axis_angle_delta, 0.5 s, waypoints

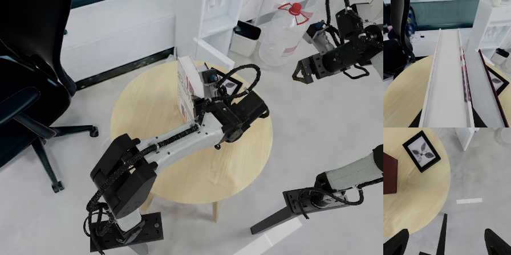R 318 -275 286, 40 12 -91, 26 -97 -2, 94. L 298 54 244, 88 20 -43, 22 -98 1, 40. Camera -136 211 879, 46 -16 -87, -18 -98 8

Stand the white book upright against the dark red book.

right position: 0.0 0.0 0.0
left position: 0.0 -0.5 -1.0; rotation: 1.00 0.04 0.05 1.7; gripper: 0.0
